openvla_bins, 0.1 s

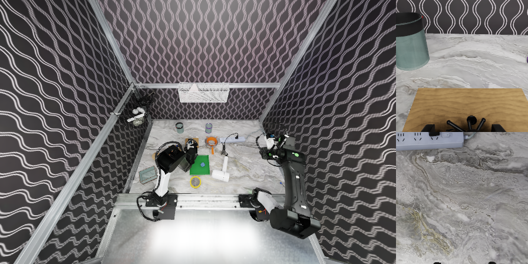R 417 127 740, 2 7 100, 100 -1 -2, 36. L -59 95 980, -4 -63 77, 100 -3 2, 45. Camera 887, -1 -63 -78

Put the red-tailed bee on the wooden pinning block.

128 128 128 128 128 128 98 128 128 124 128 128 128 122
